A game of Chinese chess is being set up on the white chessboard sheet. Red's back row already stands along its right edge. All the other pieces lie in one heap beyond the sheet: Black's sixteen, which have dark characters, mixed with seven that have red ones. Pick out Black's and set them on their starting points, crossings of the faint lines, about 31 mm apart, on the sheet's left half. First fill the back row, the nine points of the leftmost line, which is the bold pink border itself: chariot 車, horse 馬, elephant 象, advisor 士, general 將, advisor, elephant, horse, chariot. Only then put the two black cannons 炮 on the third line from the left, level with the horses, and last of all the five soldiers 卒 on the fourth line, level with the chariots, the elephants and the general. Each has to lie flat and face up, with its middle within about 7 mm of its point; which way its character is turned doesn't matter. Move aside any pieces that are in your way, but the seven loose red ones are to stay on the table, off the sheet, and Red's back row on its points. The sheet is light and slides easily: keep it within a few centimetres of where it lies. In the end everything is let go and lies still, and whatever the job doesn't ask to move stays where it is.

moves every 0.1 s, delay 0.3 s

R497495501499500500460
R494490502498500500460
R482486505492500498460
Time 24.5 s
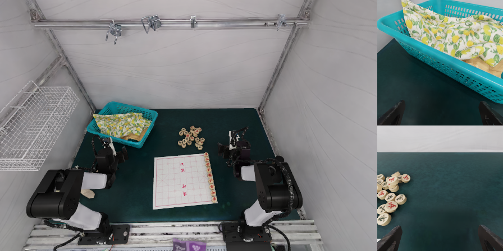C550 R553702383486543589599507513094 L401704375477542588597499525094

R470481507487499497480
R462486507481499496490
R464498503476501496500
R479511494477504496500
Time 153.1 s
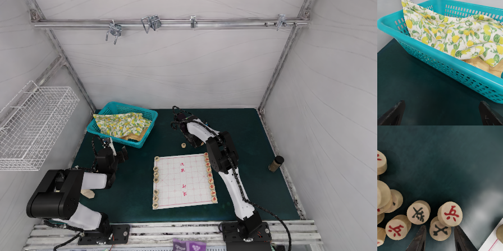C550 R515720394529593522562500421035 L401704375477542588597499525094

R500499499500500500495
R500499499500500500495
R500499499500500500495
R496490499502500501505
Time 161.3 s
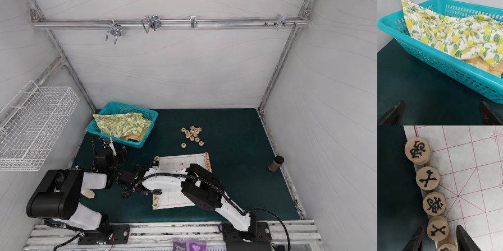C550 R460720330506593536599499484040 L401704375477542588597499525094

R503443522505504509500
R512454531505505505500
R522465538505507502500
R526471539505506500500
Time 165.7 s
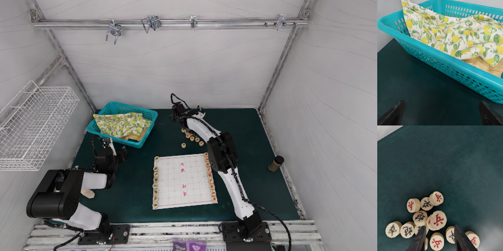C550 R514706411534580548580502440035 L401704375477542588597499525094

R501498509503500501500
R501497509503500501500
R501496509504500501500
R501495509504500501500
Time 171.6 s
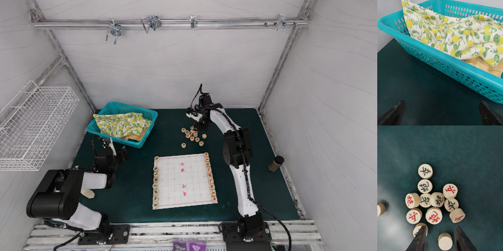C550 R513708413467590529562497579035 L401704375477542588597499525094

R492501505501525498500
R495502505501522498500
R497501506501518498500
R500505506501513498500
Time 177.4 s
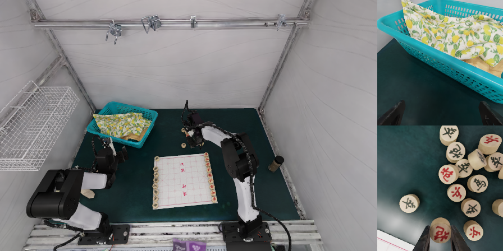C550 R506714392480592535586499551025 L401704375477542588597499525094

hold
R501507499499500499500
R501512497498500499500
R502517496497500498500
R503521495496500498500
R502521496496500498500
R502522496495500497500
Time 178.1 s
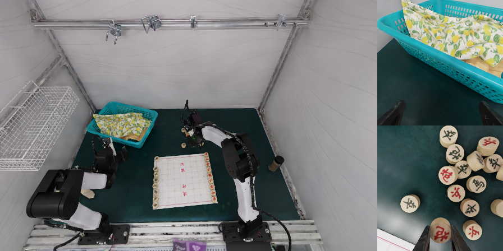C550 R506714392480591535586499551025 L401704375477542588597499526094

R502521497496500497500
R502520497496500498500
R502517497496500498500
R501517497496500498500
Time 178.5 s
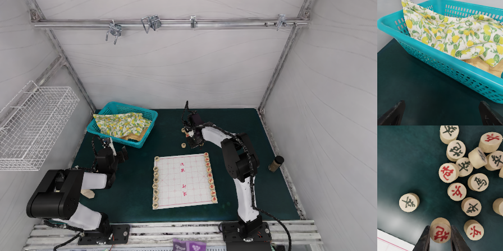C550 R506716391481592534586499551025 L401704375477542588597499526094

R501517497496500498500
R502517497496500498500
R502514498497500498516
R501507499498500499516
R500501500500500500511
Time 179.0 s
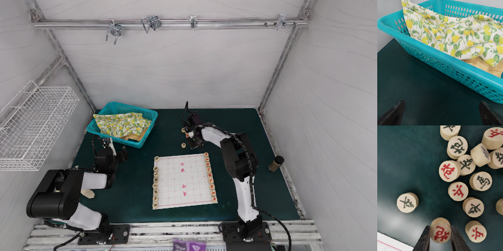C550 R507718391481592533586499551025 L401704375477542588597499526094

hold
hold
hold
R499490502502500501500
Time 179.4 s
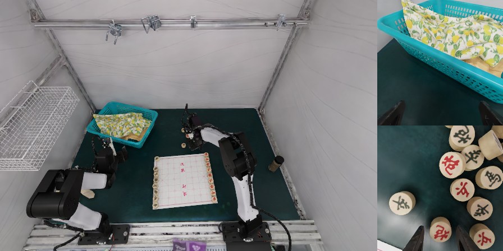C550 R507720390482593531586499551040 L401704375477542588597499526094

R498482504504500502500
R497469506507500503500
R496456508509500504500
R496450513509496504489
R496451517508492503489
R496462521506485501493
R499474519503479499500
R501489519500475497500
R501503516498474496500
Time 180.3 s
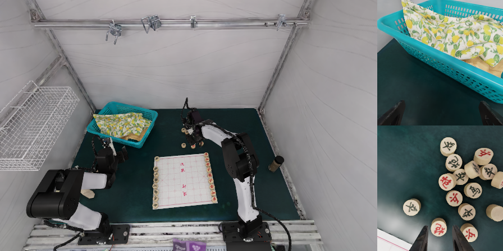C550 R505710395479590538584498554030 L401704375477542588597499526094

R500510505496479496500
R500511500496483497500
R499508500497486499500
R498507504498488500500
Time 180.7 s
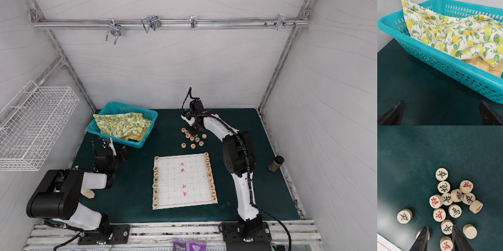C550 R505704404473589538572493569029 L401704375477542588597499526094

R500506504498491500500
R501508500498494500500
R500508497497496500500
R500509496497497500500
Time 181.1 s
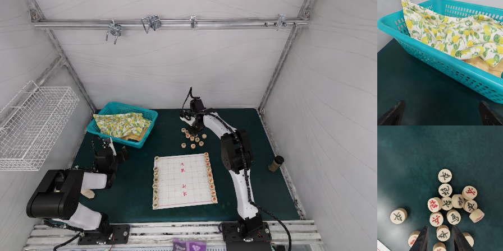C550 R504707406471590533563492577029 L401704375477542588597499526094

R500512495496497500500
R500511496496497501500
R500507496497497501500
R500504497497498501500
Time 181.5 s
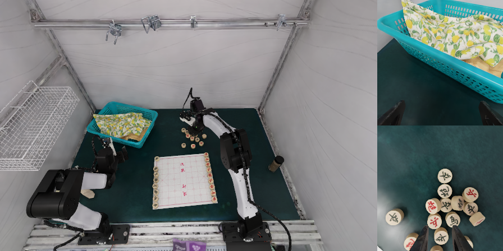C550 R505709406471590532562492578029 L401704375477542588597499526094

R500501497
R500501497
R500501497
R500501497
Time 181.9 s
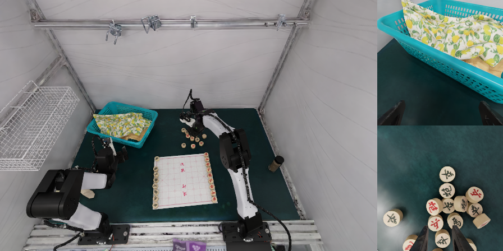C550 R504711406471591530561493579029 L401704375477542588597499526094

R501501498
R501501498
hold
hold
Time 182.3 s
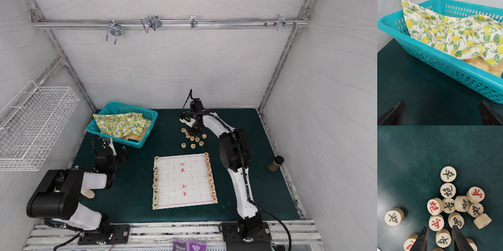C550 R504711406470591529561495579029 L401704375477542588597499526094

hold
hold
hold
R500506500
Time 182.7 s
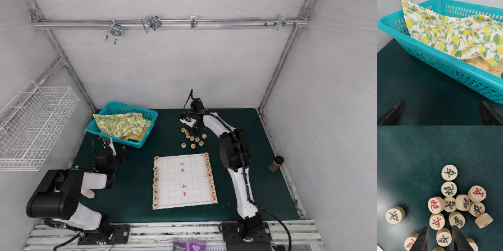C550 R505711405470591528560496580029 L401704375477542588597499526094

R500512499498500499500
R500517498
R500519498497500499500
R500514498
R500512498498500499500
R500510499
R500512498
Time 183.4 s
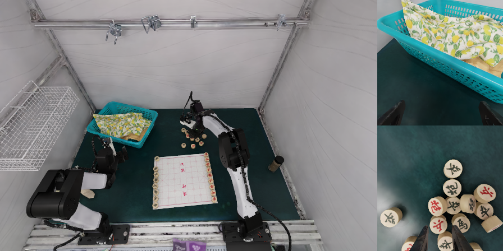C550 R505715405471592525560498580029 L401704375477542588597499526094

R500509499499500499500
R500508499
R500509499
R500507499
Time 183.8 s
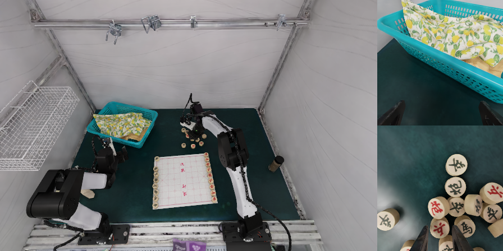C550 R505718404471593523560499580029 L401704375477542588597499526094

R500505499
R500505499
R500505499
R500505499
